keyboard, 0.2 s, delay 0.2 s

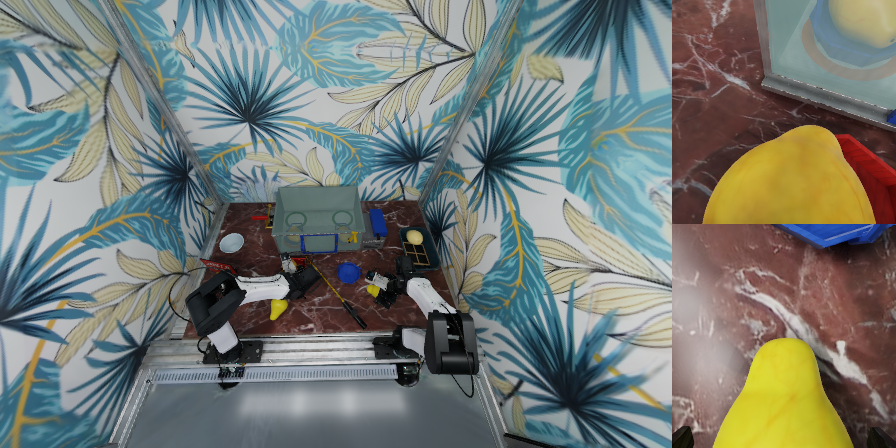R 213 889 317, -36 92 17, 43 0 90, 92. L -176 866 398, -33 62 71, 91 0 42, 64. Camera 923, 2 80 60, 100 -3 0

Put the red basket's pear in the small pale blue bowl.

L> a3 f3 s2 x40
